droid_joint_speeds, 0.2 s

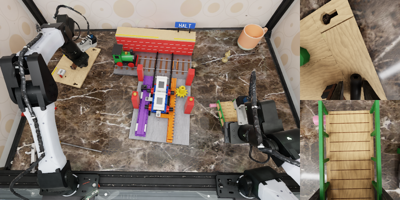R joints 13 46 28 -47 4 8, 184 -275 72, 39 3 -92, 6 -100 -1, 67. L joints 5 139 118 -56 0 45, 523 345 24, 21 2 -98, -63 -76 -15, 30. Camera -3 5 702, 43 3 -90, 1 -100 -3

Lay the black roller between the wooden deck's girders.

[0.03, -0.01, 0.00, -0.01, 0.01, 0.02, 0.72, -0.01, -0.01, -0.03, 0.03, 0.00, 0.00, 1.00]
